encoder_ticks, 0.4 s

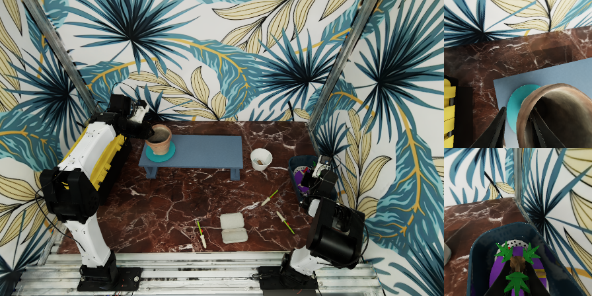R joints -27 87 28 38 -7 -2, 377 -471 114, 87 -31 -38, -33 -94 0, 15. L joints -4 111 106 -49 13 4, 503 232 208, 55 -27 -79, -27 -95 14, 33. Camera -115 -56 882, 62 -2 -78, -1 -100 2
1740,3038,2369,2476,1971,2021,15,2001,3309,3257,1490,2200,2099,33

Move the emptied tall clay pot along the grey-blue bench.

1740,3038,2369,2476,1971,2021,0,1998,3291,3249,1492,2190,2099,0
